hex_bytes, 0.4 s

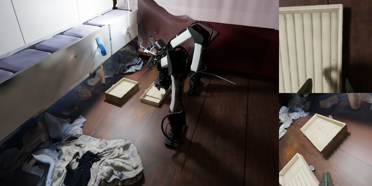R 57 713 1393, -77 40 -50, -30 47 83, 0. L 155 797 1203, 9 95 30, 88 6 -46, 48. Camera 851, 0 56 83, 100 0 0

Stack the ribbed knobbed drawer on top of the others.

8038057FD8017F27F7FFF7A58348767C77BD80777D
